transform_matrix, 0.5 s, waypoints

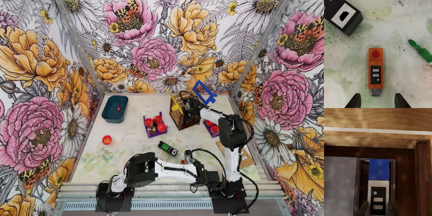R 491 -135 44, 50 20 -84, 40 -92 2, 24. L 96 -87 56, 49 3 -87, 7 -100 0, 42. Camera -138 63 879, 64 -1 -77, 0 -100 1
right matrix: 0.768 0.399 0.502 0.491 0.348 -0.917 0.197 -0.135 0.538 0.023 -0.842 0.044; gripper: 0.024
left matrix: 0.869 0.075 0.488 0.096 0.067 -0.997 0.033 -0.087 0.490 0.004 -0.872 0.056; gripper: 0.042

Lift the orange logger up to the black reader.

right matrix: 0.785 0.402 0.471 0.486 0.360 -0.915 0.181 -0.132 0.504 0.028 -0.863 0.023; gripper: 0.018
left matrix: 0.868 0.070 0.491 0.120 0.063 -0.998 0.031 -0.083 0.492 0.004 -0.870 0.018
